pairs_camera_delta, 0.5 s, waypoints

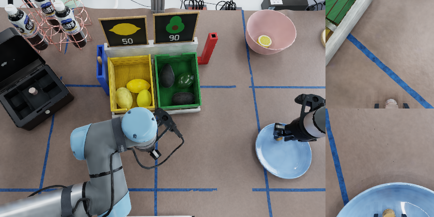R 436 104 767, -2 33 94, 96 26 -7, 36. L -59 133 755, -2 32 95, 65 72 -23, 36. Camera 786, 2 -33 -95

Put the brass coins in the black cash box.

R: position x=-1 y=+3 z=+11 rotation rx=+0.0 ry=+0.1 rz=-0.1 grip=-35 | L: position x=+2 y=+3 z=+10 rotation rx=+0.0 ry=+0.3 rz=-0.1 grip=-36
